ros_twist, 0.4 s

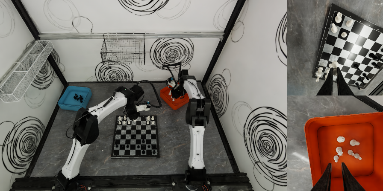R 551 -301 60, 30 17 -94, 49 -87 -1, 23. L 356 -14 91, 3 -14 -99, -94 -34 2, 10. Camera -135 -55 896, 64 -2 -77, -2 -100 0

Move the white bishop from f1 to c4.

right_twist: {linear: {x: 0.000, y: 0.000, z: 0.000}, angular: {x: 0.00, y: 0.00, z: 0.00}}
right_gripper: {position: 0.023}
left_twist: {linear: {x: -0.094, y: -0.081, z: -0.013}, angular: {x: 0.02, y: 0.00, z: 0.65}}
left_gripper: {position: 0.006}
